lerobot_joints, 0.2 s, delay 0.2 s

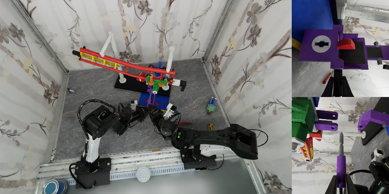R joints 68 64 24 36 46 89, 235 -50 225, 93 37 -8, -4 -12 -99, 14. L joints -43 120 36 74 21 -95, 298 -56 66, 41 -89 -19, 21 -11 97, 14. Camera -129 -4 961, 50 -3 -86, -10 -99 -2
{"right_j1.pos": 67.8, "right_j2.pos": 64.4, "right_j3.pos": 24.2, "right_j4.pos": 35.6, "right_j5.pos": 45.6, "right_j6.pos": 89.1, "right_grip.pos": 15, "left_j1.pos": -43.2, "left_j2.pos": 120.4, "left_j3.pos": 36.1, "left_j4.pos": 73.6, "left_j5.pos": 21.5, "left_j6.pos": -95.2, "left_grip.pos": 14}

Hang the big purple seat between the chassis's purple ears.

{"right_j1.pos": 70.2, "right_j2.pos": 68.6, "right_j3.pos": 28.1, "right_j4.pos": 40.6, "right_j5.pos": 50.8, "right_j6.pos": 90.7, "right_grip.pos": 0, "left_j1.pos": -43.0, "left_j2.pos": 119.3, "left_j3.pos": 36.7, "left_j4.pos": 75.9, "left_j5.pos": 20.7, "left_j6.pos": -95.9, "left_grip.pos": 0}
